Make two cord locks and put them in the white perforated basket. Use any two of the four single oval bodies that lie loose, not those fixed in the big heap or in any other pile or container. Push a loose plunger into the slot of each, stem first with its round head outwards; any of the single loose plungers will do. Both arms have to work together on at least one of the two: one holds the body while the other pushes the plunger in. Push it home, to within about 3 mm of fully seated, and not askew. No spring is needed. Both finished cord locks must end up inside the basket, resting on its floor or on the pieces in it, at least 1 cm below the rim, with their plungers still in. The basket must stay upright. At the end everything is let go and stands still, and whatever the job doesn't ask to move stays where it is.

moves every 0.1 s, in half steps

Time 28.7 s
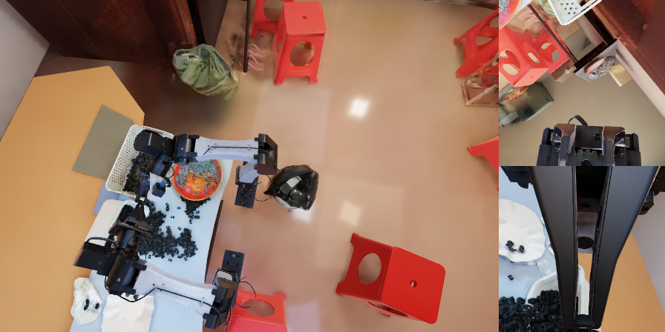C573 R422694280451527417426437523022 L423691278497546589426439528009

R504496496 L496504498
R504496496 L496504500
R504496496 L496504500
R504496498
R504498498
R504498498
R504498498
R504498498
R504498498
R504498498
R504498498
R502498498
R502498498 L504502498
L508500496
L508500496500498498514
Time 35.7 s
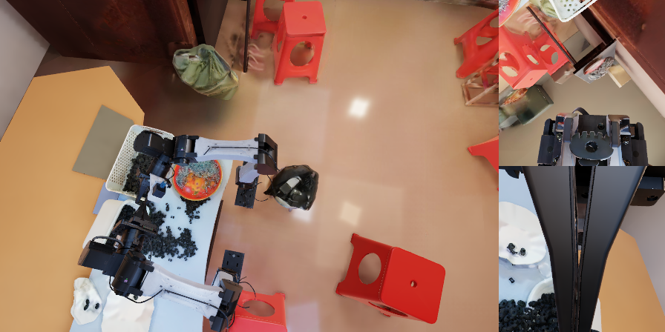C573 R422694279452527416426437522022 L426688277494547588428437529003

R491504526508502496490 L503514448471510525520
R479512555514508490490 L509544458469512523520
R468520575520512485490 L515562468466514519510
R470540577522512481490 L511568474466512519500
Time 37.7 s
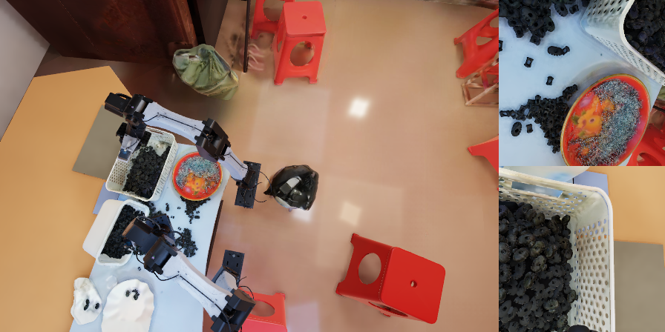C573 R394721333452579462412458523022 L430729271475584548479447582023

R478576577525516475490 L488540500473506537500
R478578577525516475490 L486538500475506537500
R480582575527516473490 L486536500475506537500
R482582574525516473490 L484534498475506537500
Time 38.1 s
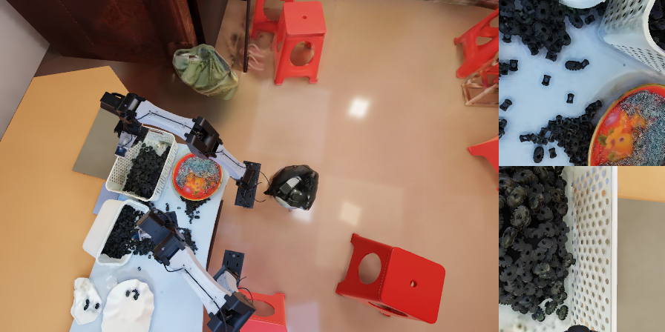C573 R389731343457587475410463524022 L431738272467586539489456589023

R486590566525518473490 L484534500475506539500
R491596558525520473490 L484534500473506539500
R493598554525520473490 L484534500475506537500
R497574540519514479490 L482540502471508541500
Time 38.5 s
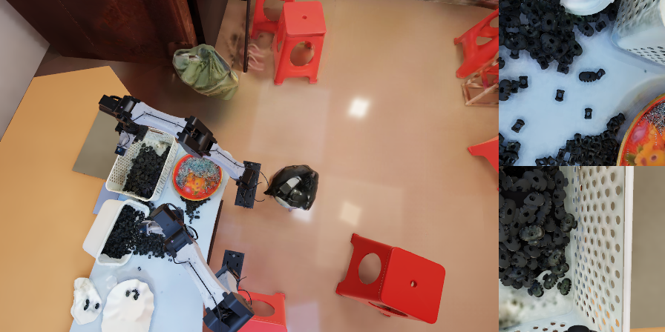C573 R386741352464593489409469528022 L431746273458585531500466594023

R501556526512510486490 L482552502467508543500
R504534512508504490490 L484564502461510545500
R504524506506502492490 L480562503461508547500
R508524502504502492490 L476532501473504539500
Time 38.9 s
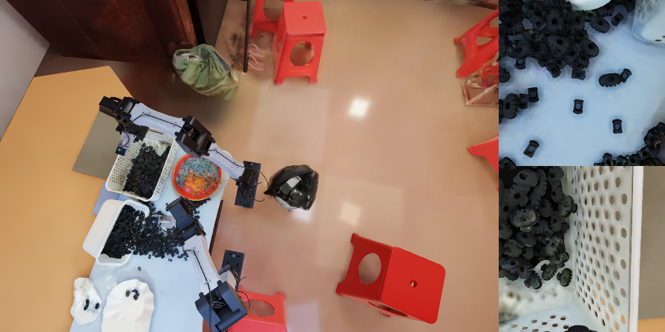C573 R386744354466594493409469530022 L432759274447583520512485598023

R508524500502502492490 L474522503477504539500
R506524498500500492490 L476518503481504539500
R504516496 L484528500477504535500
R502512496 L488520496481502527500
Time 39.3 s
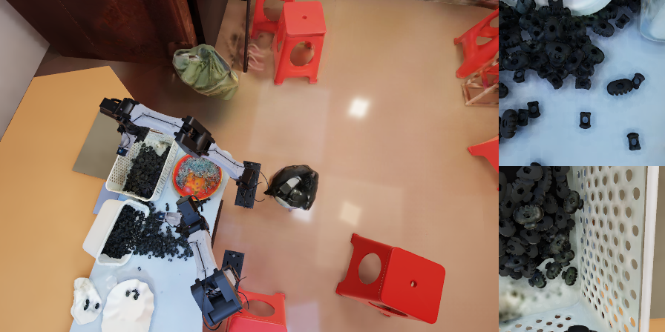C573 R387746354468595494409471530022 L431764275439577515517495598023

R502508498 L486510498489500522500
R502504498 L486506498494498518500
L490512496494498512500
L494514496494498510500
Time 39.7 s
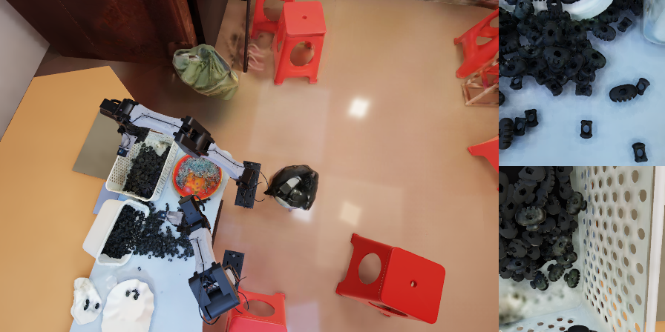C573 R387747354469595494409472530022 L430767275434574514518498598023

L496514496494498510500
L496514494494498508500
L498516494494498508500
R498496500 L498510494494498508500
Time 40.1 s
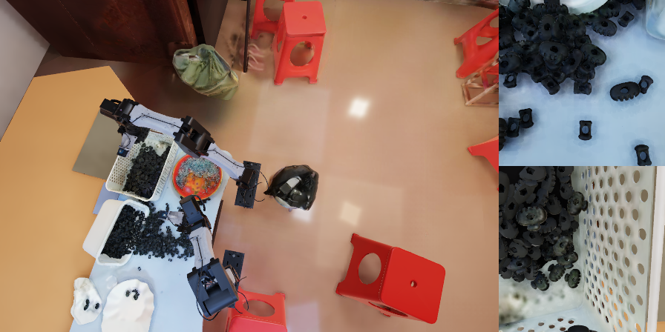C573 R387747354469595494409473530022 L430770275434574514518498598023

R498496502 L498504494494498508500
R498496502 L498500494494498508500
R498496502 L498498492494498508500
R498496500 L498500490492498508500
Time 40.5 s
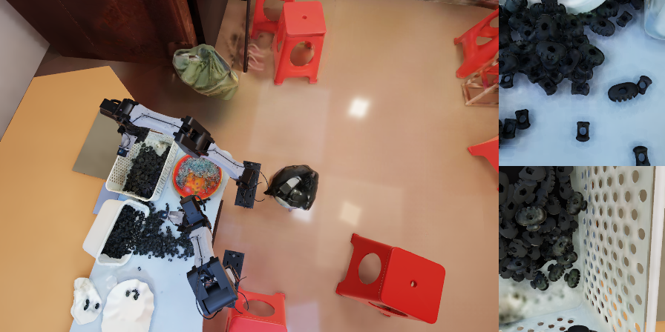C573 R387747354469595494409472530022 L430770276433573514518498598023

L498500490492498506500
L498500490494498506500
L498500492
L500500496
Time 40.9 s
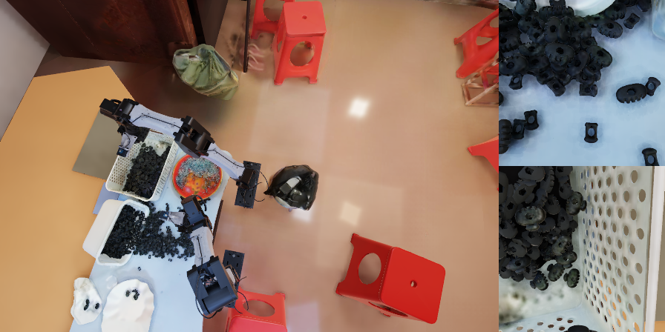C573 R386747354469595494409472530022 L429771275431572511517501599023

hold
hold
hold
hold
R502528508508502498490 L492506506500504498500
